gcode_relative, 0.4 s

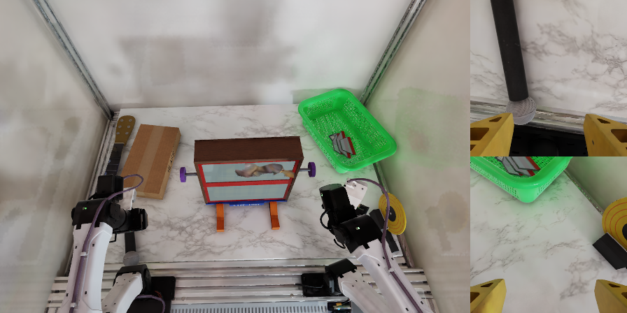R 216 -341 180, 60 -45 -66, -53 -85 10, 65. L 165 322 167, 20 3 -98, 15 -99 0, 47. Camera -104 1 986, 52 0 -85, -2 -100 -1

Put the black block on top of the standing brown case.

T1 G91 G1 X-2.6 Y-20.4 Z-16.1 A-0.8 B-1.5 C-7.9 S69.4
T2 G91 G1 X-14.3 Y32.9 Z-28.5 A0.8 B5.7 C3.3 S53.9
